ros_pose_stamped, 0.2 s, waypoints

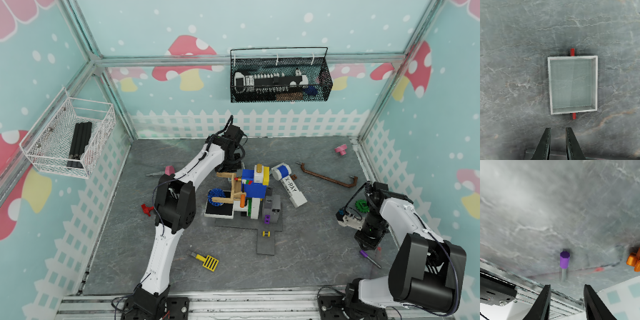R 182 -389 70, -13 -15 -98, 71 -71 1, 35. L 486 84 93, 33 -5 -94, 8 -99 8, 18. Camera -121 48 892, 63 -1 -77, -1 -100 0
right_pose: {position: {x: 0.1816, y: -0.3891, z: 0.0695}, orientation: {x: 0.920, y: 0.380, z: -0.089, w: 0.043}}
right_gripper: {position: 0.0351}
left_pose: {position: {x: 0.4862, y: 0.0836, z: 0.0927}, orientation: {x: 0.984, y: 0.047, z: 0.168, w: 0.034}}
left_gripper: {position: 0.0178}

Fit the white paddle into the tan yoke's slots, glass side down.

right_pose: {position: {x: 0.1806, y: -0.3887, z: 0.0691}, orientation: {x: 0.921, y: 0.377, z: -0.092, w: 0.042}}
left_pose: {position: {x: 0.4835, y: 0.0900, z: 0.0704}, orientation: {x: 0.985, y: 0.071, z: 0.156, w: -0.009}}
left_gripper: {position: 0.0165}
